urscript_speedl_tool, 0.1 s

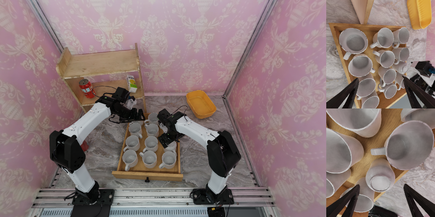R 40 778 392, -5 100 8, 82 0 57, 94. L -156 696 486, 44 87 21, 90 -41 -16, 94. Camera 890, 0 77 63, 100 1 0

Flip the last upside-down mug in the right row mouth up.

speedl(in_tool([-0.033, 0.007, 0.098, -0.01, -0.06, 0.01]), a=5) # right
rq_move(1) # right
speedl(in_tool([0.000, 0.000, 0.000, 0.00, 0.00, 0.00]), a=5) # left
rq_move(0) # left
